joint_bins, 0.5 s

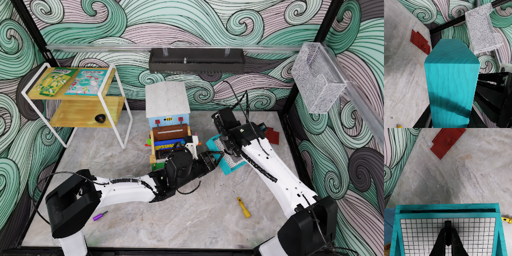R joints 26 87 84 -64 26 83, 340 -221 238, 52 -23 -82, -78 -51 -36, 8. L joints -56 106 64 32 -5 -70, 308 -155 221, 60 -78 -17, -20 -35 92, 39. Camera -124 -68 885, 65 1 -76, 1 -100 0

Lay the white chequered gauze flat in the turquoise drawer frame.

131 128 129 125 129 131 0 128 128 128 128 128 128 0
